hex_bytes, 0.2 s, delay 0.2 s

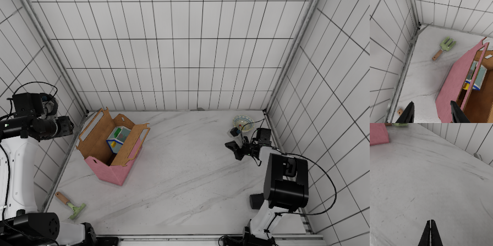R 201 791 540, -68 50 54, 61 -3 79, 0. L -457 559 467, -16 75 64, 97 -1 26, 45. Camera 898, -1 75 66, 100 1 0

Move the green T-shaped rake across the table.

800800800800800800FFF7AC6BA7988B18147137ED
